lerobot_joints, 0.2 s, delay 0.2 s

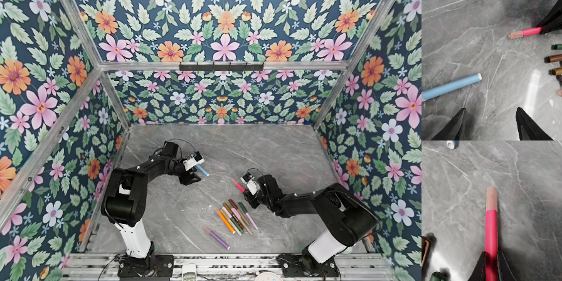R joints 30 95 26 22 -8 -7, 297 -107 15, 52 46 -72, 65 -76 -1, 16. L joints -10 104 61 -24 41 47, 359 130 75, 17 -68 -71, -92 -36 13, 56. Camera -113 57 903, 64 1 -77, 0 -100 -1
{"right_j1.pos": 30.2, "right_j2.pos": 94.5, "right_j3.pos": 26.4, "right_j4.pos": 22.3, "right_j5.pos": -7.7, "right_j6.pos": -6.7, "right_grip.pos": 17, "left_j1.pos": -9.8, "left_j2.pos": 104.0, "left_j3.pos": 61.1, "left_j4.pos": -23.8, "left_j5.pos": 40.7, "left_j6.pos": 46.7, "left_grip.pos": 60}

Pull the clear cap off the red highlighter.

{"right_j1.pos": 30.2, "right_j2.pos": 89.1, "right_j3.pos": 27.5, "right_j4.pos": 17.4, "right_j5.pos": -7.8, "right_j6.pos": -7.0, "right_grip.pos": 0, "left_j1.pos": -9.8, "left_j2.pos": 104.0, "left_j3.pos": 61.1, "left_j4.pos": -23.8, "left_j5.pos": 40.7, "left_j6.pos": 46.7, "left_grip.pos": 61}
